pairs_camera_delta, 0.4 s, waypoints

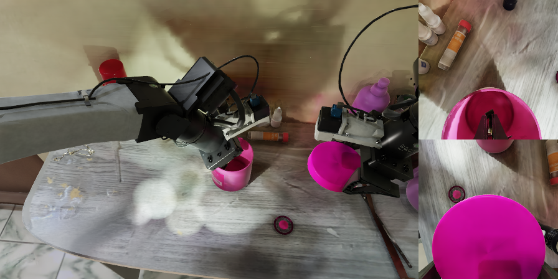R 242 47 507, -32 49 81, 27 -78 57, 88. L 53 24 594, 56 31 76, 34 75 -56, 6. Camera 595, -4 -57 -82

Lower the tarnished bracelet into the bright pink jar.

R: position x=+0 y=+0 z=+0 rotation rx=+0.0 ry=-0.1 rz=-0.1 grip=-40 | L: position x=+0 y=+0 z=+0 rotation rx=-0.3 ry=-0.4 rz=+0.3 grip=-6
